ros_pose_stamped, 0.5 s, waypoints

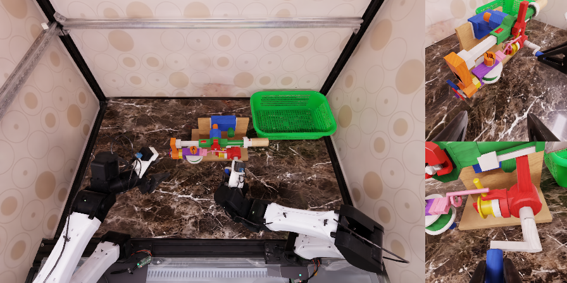R 248 -69 137, 89 16 -43, 5 -96 -26, 16. L 234 161 227, 56 -70 -45, -78 -62 1, 60. Camera -89 -15 912, 53 0 -85, 0 -100 0
right_pose: {position: {x: 0.2483, y: -0.0693, z: 0.1371}, orientation: {x: -0.844, y: 0.050, z: -0.520, w: 0.125}}
right_gripper: {position: 0.0156}
left_pose: {position: {x: 0.2343, y: 0.1606, z: 0.2269}, orientation: {x: 0.767, y: -0.367, z: 0.473, w: 0.231}}
left_gripper: {position: 0.0602}

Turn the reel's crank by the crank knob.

right_pose: {position: {x: 0.2489, y: -0.1039, z: 0.1598}, orientation: {x: -0.841, y: 0.051, z: -0.524, w: 0.127}}
right_gripper: {position: 0.0112}
left_gripper: {position: 0.0604}
